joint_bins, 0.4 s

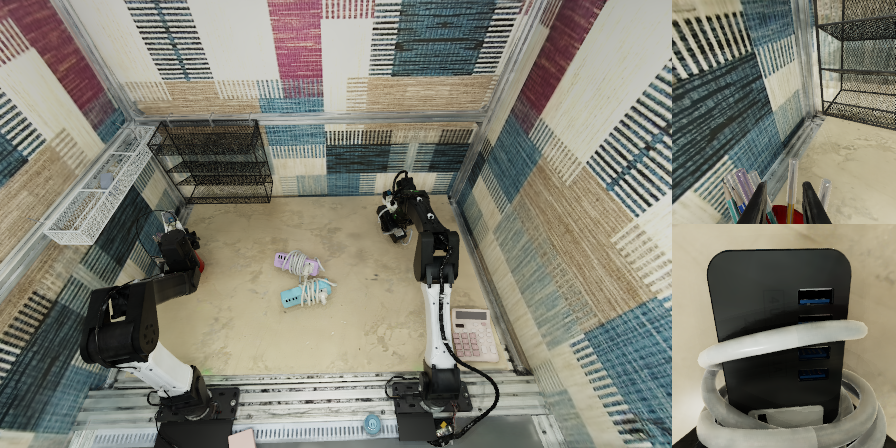R joints 1 145 129 -53 -6 -17, 570 -285 30, 32 12 -94, 32 -95 -1, 72. L joints 8 96 43 42 -26 7, 449 449 184, 80 57 -17, 53 -82 -20, 25. Camera -113 -55 890, 63 -1 -78, -3 -100 -1

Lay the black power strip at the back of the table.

128 131 131 126 128 128 86 127 131 126 131 126 127 65
